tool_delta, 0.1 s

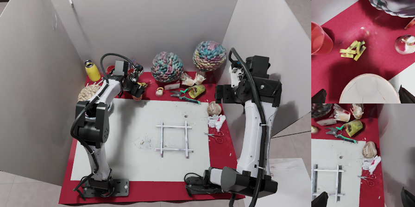R 273 625 385, 0 88 48, 100 0 0, 92. L -112 847 578, 33 83 45, 80 0 -59, 91. Camera 931, -1 87 49, 100 1 0

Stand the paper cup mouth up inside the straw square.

R500500500500500500501 L489506507499497498501
